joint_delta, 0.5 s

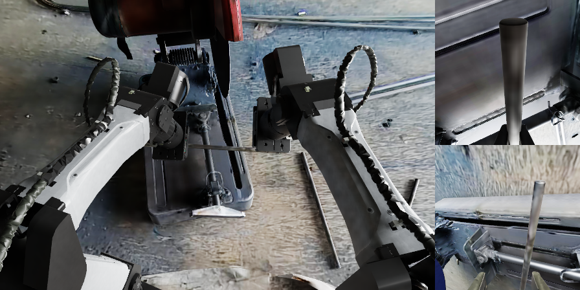R joints 33 108 102 -59 -5 104, 371 51 199, 31 31 -90, -87 -29 -40, 39. L joints 2 81 62 -51 3 -105, 316 212 142, 35 -4 -93, 90 29 33, 10. Camera -3 3 742, 49 19 -85, 36 -93 0

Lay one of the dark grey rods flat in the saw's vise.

R501517528467489500501 L483487516521491477490
